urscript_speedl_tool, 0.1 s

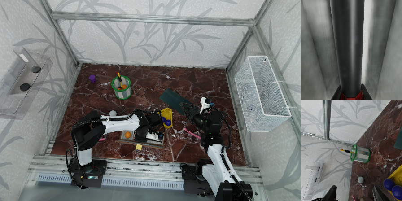R 171 761 418, -62 14 77, 32 94 9, 47. L -43 949 316, 0 100 1, -17 1 -98, 23. Camera 972, 0 86 51, 100 0 0

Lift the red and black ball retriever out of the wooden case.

speedl(in_tool([0.000, 0.000, 0.000, 0.00, 0.00, 0.00]), a=5) # right
rq_move(125) # right
speedl(in_tool([-0.017, 0.017, -0.088, -0.05, -0.06, 0.00]), a=5) # left
rq_move(255) # left
